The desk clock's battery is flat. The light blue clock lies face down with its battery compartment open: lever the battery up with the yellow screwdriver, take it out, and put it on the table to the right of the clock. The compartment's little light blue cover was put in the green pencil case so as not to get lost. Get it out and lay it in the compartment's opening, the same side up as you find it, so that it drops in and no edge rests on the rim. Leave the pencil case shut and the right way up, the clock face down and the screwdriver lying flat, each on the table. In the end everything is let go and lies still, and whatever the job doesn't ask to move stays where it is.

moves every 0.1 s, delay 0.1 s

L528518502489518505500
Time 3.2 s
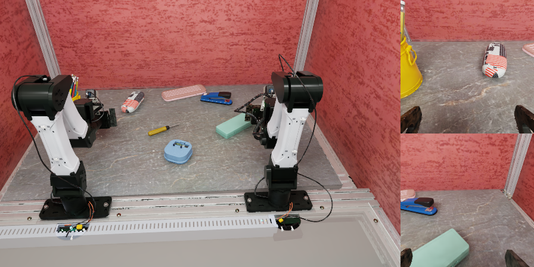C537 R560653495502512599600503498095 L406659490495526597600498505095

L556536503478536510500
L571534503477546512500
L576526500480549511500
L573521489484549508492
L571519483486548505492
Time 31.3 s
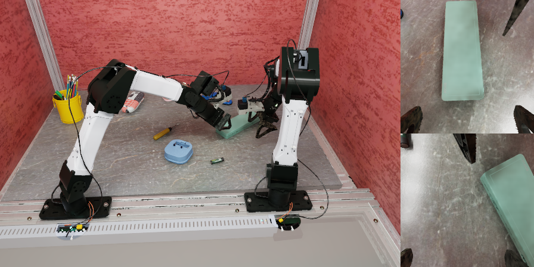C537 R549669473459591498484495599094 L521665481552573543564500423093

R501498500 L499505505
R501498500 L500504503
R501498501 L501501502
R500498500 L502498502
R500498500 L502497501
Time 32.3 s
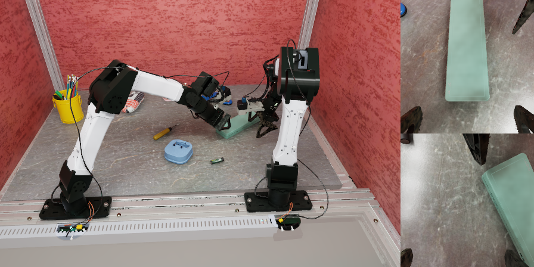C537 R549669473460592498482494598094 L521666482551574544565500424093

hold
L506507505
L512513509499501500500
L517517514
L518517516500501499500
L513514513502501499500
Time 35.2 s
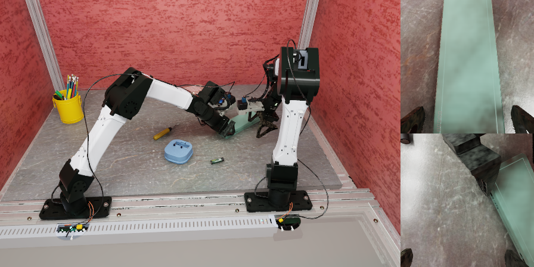C537 R549669473460592498482494598094 L526677487551574544565500424085

L500499500500500500494
L501498500501499500494
L501498501501499500494
L501498501501499500494
L500498501500499500494
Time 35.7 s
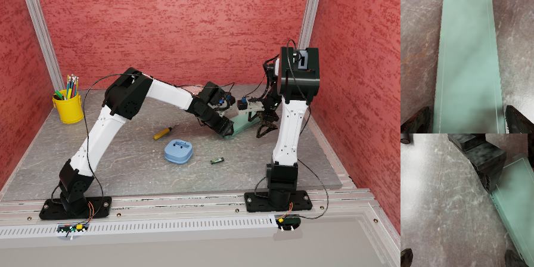C537 R549669473460592498482494598094 L526678487551574544565500424075

L501498501500500499494
L501498501500500499494
L501498500500500499494
L501498500500500500494
L501498500500500500494
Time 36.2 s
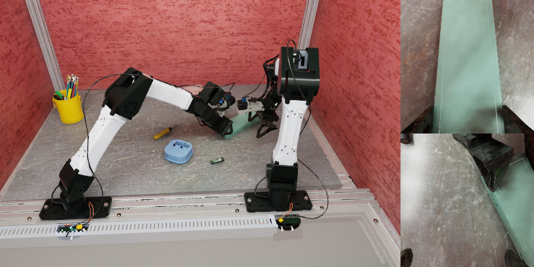C537 R549669473460592498482494598094 L526678487551574544565500424066

L500498501500500500495
L500498501500500500495
L501498501500500500507
L501498500
hold
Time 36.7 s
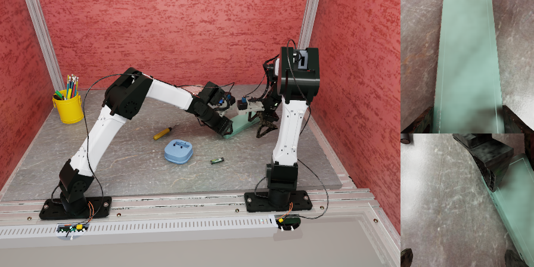C537 R549669473460592498482494598094 L526678487551574544565500424066

L500498501
hold
hold
L498491491502509498500
L495483483503517496500
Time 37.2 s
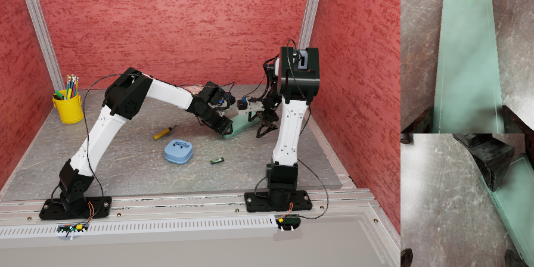C537 R549669473460592498482494598094 L526678487551574543564501423066

L486484474503522497500
L479485467502524498500
L478486466502524498500
L479487465502524497500
L478490464502525497500
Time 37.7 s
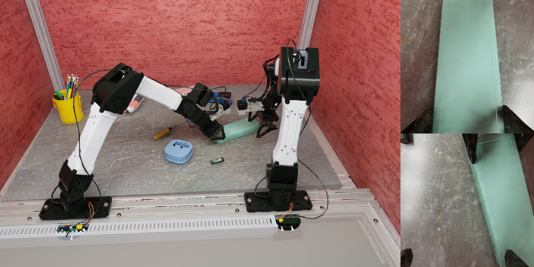C537 R549669473460592498482494598094 L517678476560575528542500409066

L477493462501525498500
L476497464500522499500
L474501466499518500500
L481500474499513500500
L487500481498509500500
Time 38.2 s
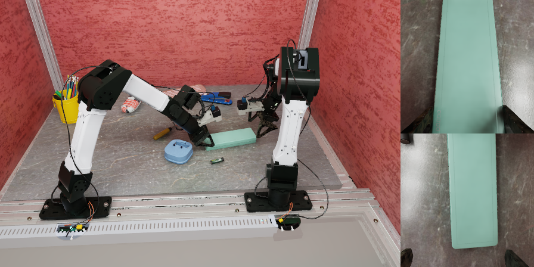C537 R549669473460592498482494598094 L509678467564575516524501403066

L492500486498506500500
L492500488498504500500
L492500488497503500500
L492500489497503500500
L494500490498502501500
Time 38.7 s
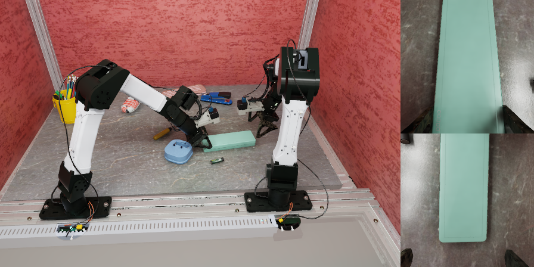C537 R549669473460592498482494598094 L508678465565575513520500402066

L496499494
L498499496
L499499498
hold
hold
